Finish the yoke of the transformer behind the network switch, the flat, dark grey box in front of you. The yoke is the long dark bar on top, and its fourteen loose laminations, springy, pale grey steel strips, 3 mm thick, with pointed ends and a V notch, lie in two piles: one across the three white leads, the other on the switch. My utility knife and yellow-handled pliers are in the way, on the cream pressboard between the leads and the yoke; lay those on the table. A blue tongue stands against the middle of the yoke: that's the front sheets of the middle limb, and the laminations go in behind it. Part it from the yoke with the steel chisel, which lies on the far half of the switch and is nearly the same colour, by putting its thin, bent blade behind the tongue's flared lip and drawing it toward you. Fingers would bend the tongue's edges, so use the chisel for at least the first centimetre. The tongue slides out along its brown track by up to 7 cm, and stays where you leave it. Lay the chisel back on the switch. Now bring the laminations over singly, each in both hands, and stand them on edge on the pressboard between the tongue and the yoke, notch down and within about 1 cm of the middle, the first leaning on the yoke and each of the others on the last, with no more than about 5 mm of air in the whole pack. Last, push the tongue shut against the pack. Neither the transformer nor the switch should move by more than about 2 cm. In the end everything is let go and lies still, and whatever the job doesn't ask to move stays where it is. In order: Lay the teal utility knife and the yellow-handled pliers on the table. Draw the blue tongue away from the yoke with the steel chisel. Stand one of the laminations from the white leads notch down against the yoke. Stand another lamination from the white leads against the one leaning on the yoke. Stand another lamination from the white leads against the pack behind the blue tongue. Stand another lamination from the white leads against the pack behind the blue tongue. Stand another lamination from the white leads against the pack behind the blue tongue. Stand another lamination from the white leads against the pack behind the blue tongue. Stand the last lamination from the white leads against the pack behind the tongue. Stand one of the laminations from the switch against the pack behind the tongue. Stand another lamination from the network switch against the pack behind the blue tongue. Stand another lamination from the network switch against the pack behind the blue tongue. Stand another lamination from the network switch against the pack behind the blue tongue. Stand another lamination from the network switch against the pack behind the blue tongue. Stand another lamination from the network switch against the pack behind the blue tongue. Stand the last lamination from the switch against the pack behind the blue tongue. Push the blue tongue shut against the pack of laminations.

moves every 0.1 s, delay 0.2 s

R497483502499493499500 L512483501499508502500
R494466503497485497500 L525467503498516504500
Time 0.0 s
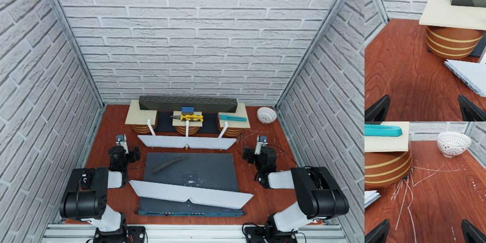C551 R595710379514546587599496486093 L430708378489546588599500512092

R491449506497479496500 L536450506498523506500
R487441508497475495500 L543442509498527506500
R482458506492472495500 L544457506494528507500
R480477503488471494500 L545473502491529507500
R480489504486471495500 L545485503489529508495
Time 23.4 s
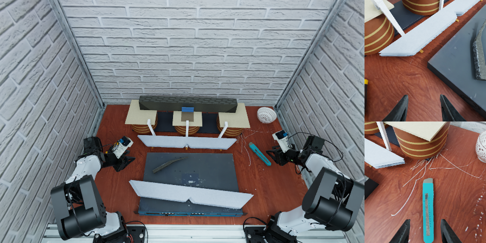C551 R608699370460565564586502551041 L445700360557564551566501425044

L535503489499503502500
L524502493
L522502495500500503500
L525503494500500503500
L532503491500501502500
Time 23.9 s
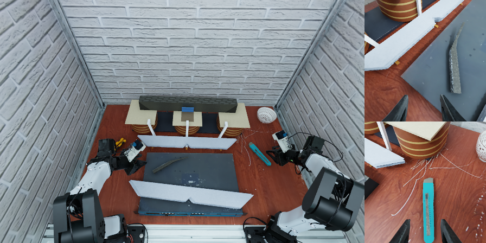C551 R608700370460566564586502551041 L457700356561564547562499421044

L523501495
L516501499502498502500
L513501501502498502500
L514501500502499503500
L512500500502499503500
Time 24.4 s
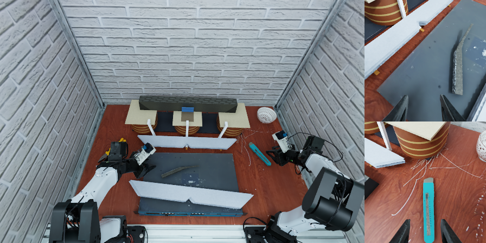C551 R608700370460566564586503551041 L469701352564565542557497418044

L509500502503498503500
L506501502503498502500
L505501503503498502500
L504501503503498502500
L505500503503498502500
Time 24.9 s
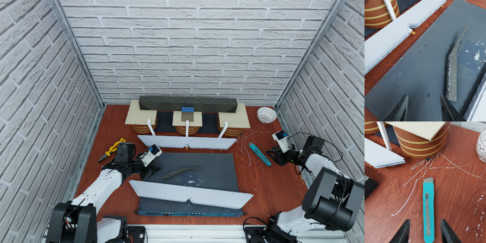C551 R608700370460566564586502551041 L475701350565565539555495417044

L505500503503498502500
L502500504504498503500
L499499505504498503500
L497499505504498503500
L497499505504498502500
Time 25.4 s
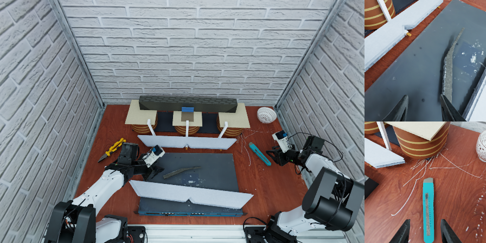C551 R608700370460566564586502551041 L477701349565565539555495416044

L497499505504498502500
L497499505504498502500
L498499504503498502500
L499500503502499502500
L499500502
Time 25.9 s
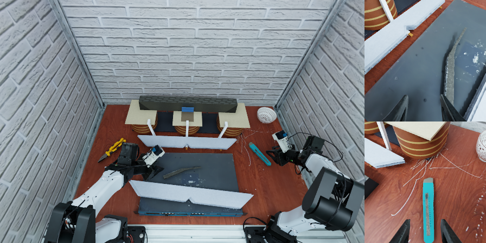C551 R608700370460566564586502551041 L477701350563565541556498417044

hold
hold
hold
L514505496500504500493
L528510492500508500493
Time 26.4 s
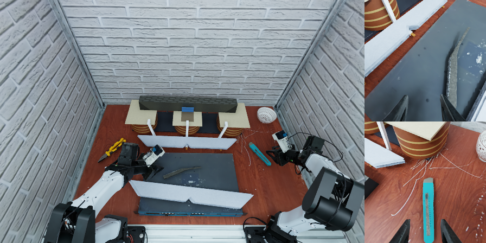C551 R608700370460566564586502551041 L477701350563566542556499417043

L528511492500508500500
L527513493499507500500
L524511496500505499500
L525510497500505499500
L519509498500504499500
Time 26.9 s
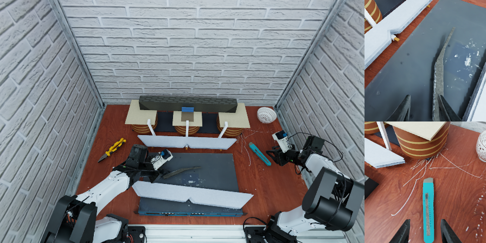C551 R608700370460566564586502551041 L487704347567566535546500411038

L514509501
L511510502500501500500
L510512500
L508511501499501500500
L507509501
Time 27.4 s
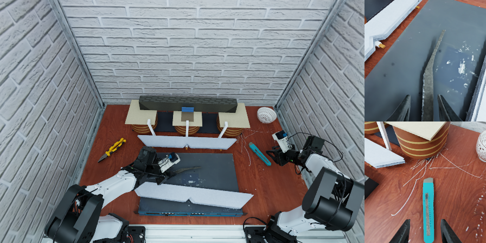C551 R608700370460566564586502551041 L493708345569566531542500409038

L507509501500501500500
L507509500
L507510500499501500500
L505508500
L503506500
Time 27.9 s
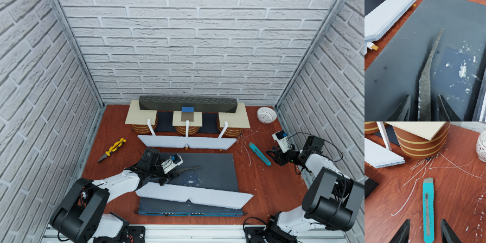C551 R608700370460566564586502551041 L496710345569565530540500408038

L502504500
L501504500
L500504499
L500505499
L500504499
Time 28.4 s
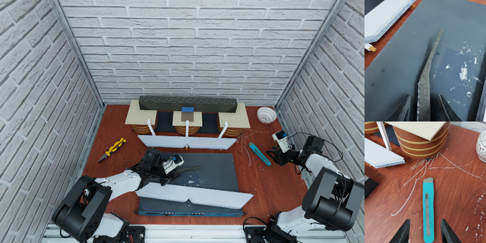C551 R608700370460566564586502551041 L497711346570565531540500408038

L500503499
hold
hold
hold
L500500500500501500462
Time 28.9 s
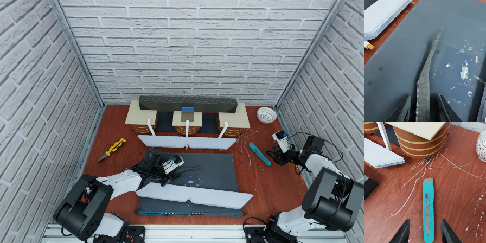C551 R608700370460566564586502551041 L497712345569566530540499408038

L500500500500501500462
L500500500500500500483
L500500499500501500485
L500500499500501500485
L500500499500501500485
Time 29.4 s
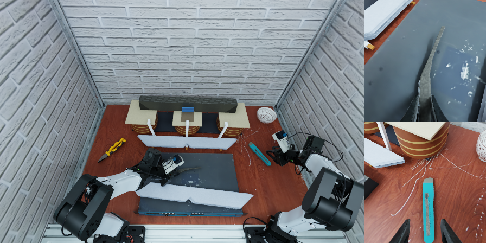C551 R608700370460566564586502551041 L497712345569566530540499408016

L499478502501500501490
L498455505503500502490
L491444519509500506490
L487439535518501508490
L481450543522500512490
L476462543522499515490
L475464543523500516490
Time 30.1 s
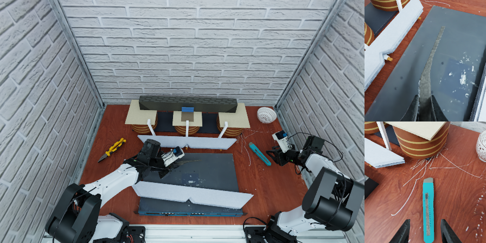C551 R608700370460566564586502551041 L495696353565566536540511409016

L476462547525500516490
L476459550526500516490
L477457551527500516490
L477456551528500516490
L476454551528500515490
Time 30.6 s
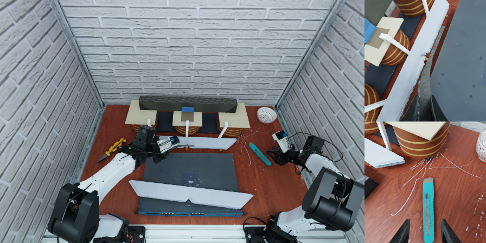C551 R608700370460566564586502551041 L485686370551567554534542416016

L477453552529500515490
L478450554530500515490
L483451555531500515490
L486452554532500515490
L491457553533499514490
